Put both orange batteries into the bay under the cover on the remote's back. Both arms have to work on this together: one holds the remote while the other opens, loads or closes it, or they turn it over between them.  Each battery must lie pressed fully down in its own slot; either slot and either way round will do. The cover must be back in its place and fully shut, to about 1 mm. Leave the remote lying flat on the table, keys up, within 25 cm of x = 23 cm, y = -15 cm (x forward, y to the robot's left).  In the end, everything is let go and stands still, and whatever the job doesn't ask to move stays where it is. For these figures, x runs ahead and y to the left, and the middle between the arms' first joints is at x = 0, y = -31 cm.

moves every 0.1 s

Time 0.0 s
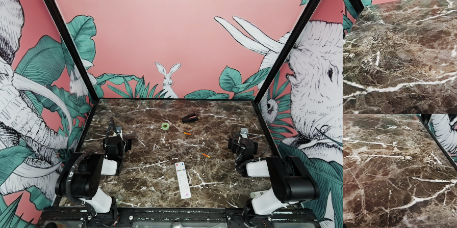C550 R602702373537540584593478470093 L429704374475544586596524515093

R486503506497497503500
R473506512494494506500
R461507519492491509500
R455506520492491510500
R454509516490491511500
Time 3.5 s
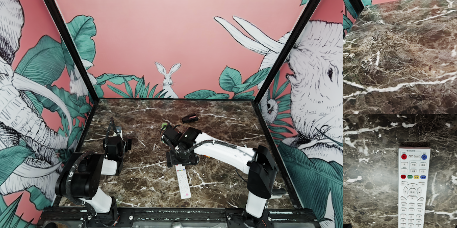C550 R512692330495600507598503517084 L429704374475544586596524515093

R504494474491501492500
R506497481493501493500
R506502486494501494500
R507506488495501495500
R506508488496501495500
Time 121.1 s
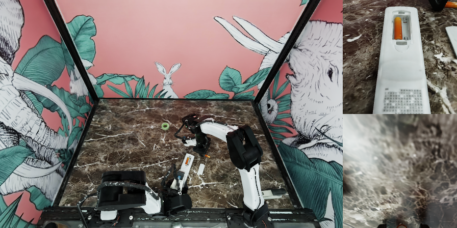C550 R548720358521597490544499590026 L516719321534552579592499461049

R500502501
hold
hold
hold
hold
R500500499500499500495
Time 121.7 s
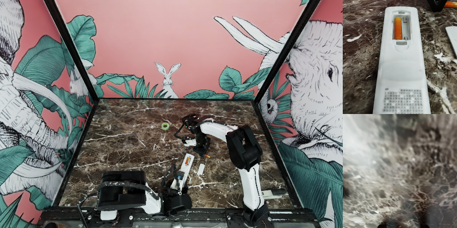C550 R548720358521597490544499590025 L516719321534552579592499461049

R500500499500499500495
R500500500500499500492
R500499500500500500492
R500499500500500500492
R500499500500500500493
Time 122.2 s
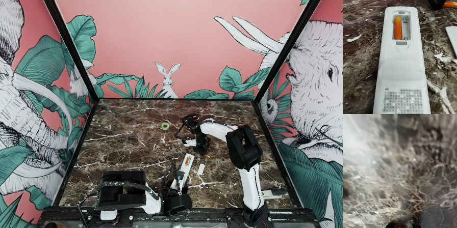C550 R548720358521597490544499590012 L516719321534552579592499461049

R500499500500500500494
R500499500500500500495
R500499500500500500495
R500499500500500500495
R500499500500500500506
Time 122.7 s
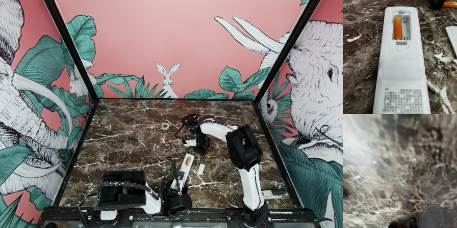C550 R548720358521597490544499590009 L516719321534552579592499461049

hold
hold
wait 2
R500479500
R500459500
R497452501502504500500
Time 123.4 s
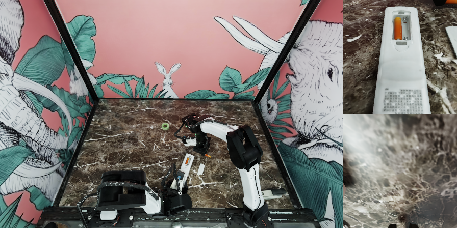C550 R548717358522597489544500590009 L516719321534552579592499461049

R495450502505509500500
R495461498508516500500
R492471496509521499500
R489479496511525499500
R487484497512527500500
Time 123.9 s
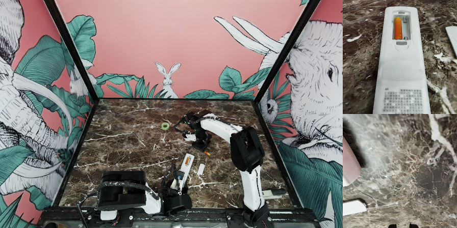C550 R546709357522597490560495580009 L516719321534552579592499461049

R487485499513529500500
R487485500514530501500
R487487501515531501500
R486488500515531502500
R485488501515531503500
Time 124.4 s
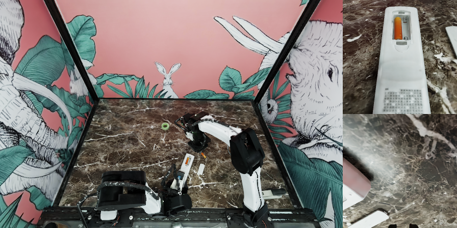C550 R542708355522597493582486555009 L516719321534552579592499461049

R486488502515531503500
R486488503515531503500
R485488503514531504500
R485488503514532504500
R485487503515532504500
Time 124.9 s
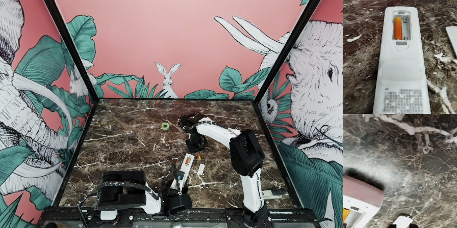C550 R538708354520598496596482522009 L516719321534552579592499461049

R485487502515532505500
R485487502515531505500
R486487503514531506500
R486487504514531506500
R486489504514530506500
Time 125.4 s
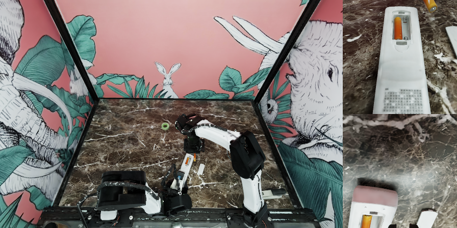C550 R534708353517599499598483487009 L516719321534552579592499461049

R485491504513529506500
R488494505512522505500
R491496506510516504500
R494497507509511504500
R494497507508508504500
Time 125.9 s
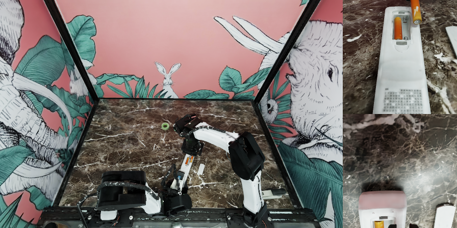C550 R532711352516599501593485466009 L516719321534552579592499461049

R494498507508506503500
R493497507508505503500
R493495507507504503500
R494494506507503502500
R494494506507503502500
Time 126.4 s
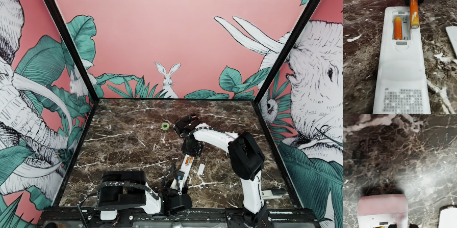C550 R532712352515599501592486463009 L516719321534552579592499461049

R494494506507502502500
R494494507507502502500
R494494507507502502500
R494494507507502502500
R494494507507502502500
R494494507507502502500
R494493507507502502500
R495494507506501502500
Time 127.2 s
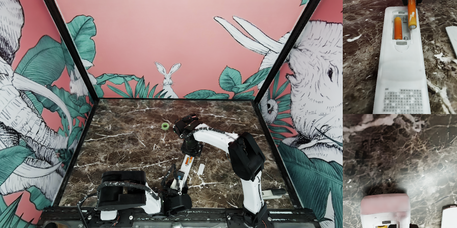C550 R531712352515599503591488461009 L516719321534552579592500461049

R496494506505501502500
R500494504503501501500
R501494503
R501493502
R501493502
R502493502
R502493502
R502493502
R501493502
R502493502
R501493502
R500496502
R499500501
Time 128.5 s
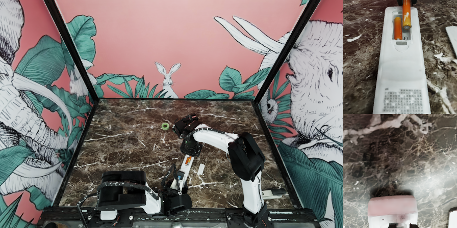C550 R530712353513599505591490460009 L516719321534552579592500461049

R499503501
R500505500
R500507501
R500508502
R500505501
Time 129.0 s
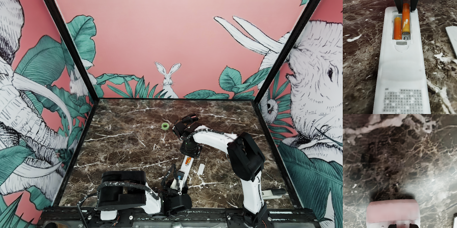C550 R530714353513599506591490460009 L516719321534552579592500460049

R499503500
R498501497500500500500
R497499494
R496499491499500501500
R495500488
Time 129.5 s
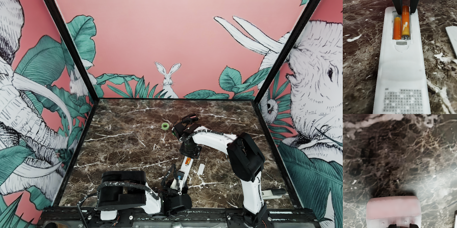C550 R530714352513599506591490460009 L516719321534552579592500460049

R496499489
R495500488497500501500
R494500486496500502500
R494500485496499502500
R494503485493499503500
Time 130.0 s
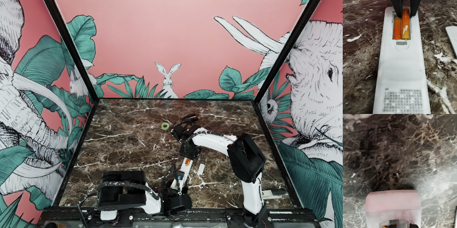C550 R529714350513599507591491460009 L516719321534552579592500460049

R494504487491499504500
R495506488489500505500
R494508488487499506500
R494508488487499506500
R493507488489498504500
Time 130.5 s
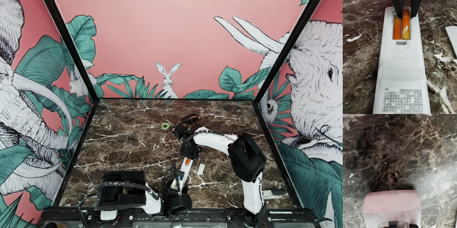C550 R529715350510599504591492459009 L516719321534552579592500460049

R493506488490498503500
R493506488491498503500
R493506488491498503500
R493506488491498503500
R493506488491498503500
R493506488491498503500
R493506488491498503500
R493506488491498503500
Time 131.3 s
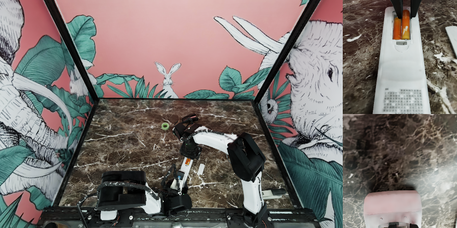C550 R529715350510599502591492460009 L516719321534552579592500460049

R494506489492498503500
R494505489493499503500
R494505489494499503500
R494505488494499502500
R494505489494500502514
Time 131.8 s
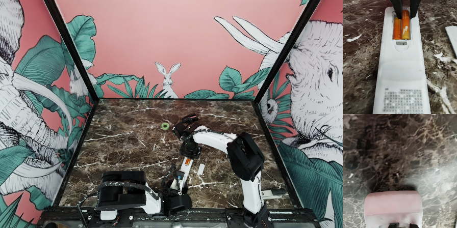C550 R529715350509600500591491461011 L516719321534552579592500460049

R494505489494500502508
R496505490495500502500
R501505496
R502505500
R503505501
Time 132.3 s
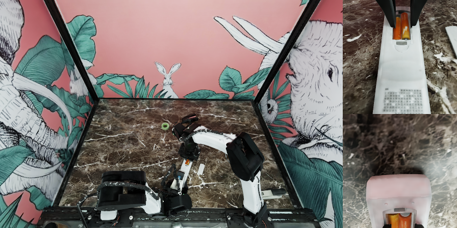C550 R526715347505600494592493461017 L516719321534552579592500460049

R504505502501500497500
R506501505504500496500
R508498509507500495500
R508482509507500495500
R508466509507500495500
R502458502509500499495
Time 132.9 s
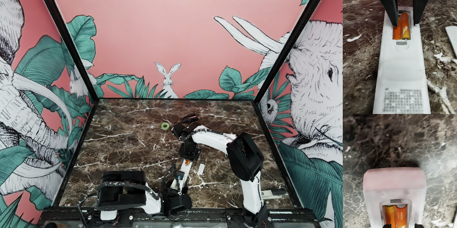C550 R526713346506600493592491462016 L516719321534552579592500460049

R495454495511499503495
R497468493510500503493
R500482498509501501494
R506498503507503499495
R506504505506503499495
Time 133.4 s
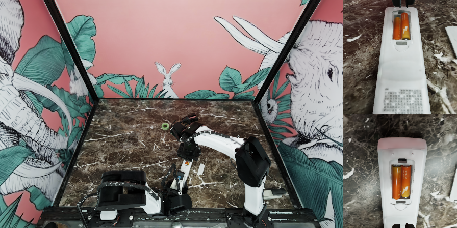C550 R524706341503600496593495464001 L516719321534552579592500460049

R504504507507503500500
R501502509508502501500
R500500509508502501500
R501497509507502501500
R501495510507502500500
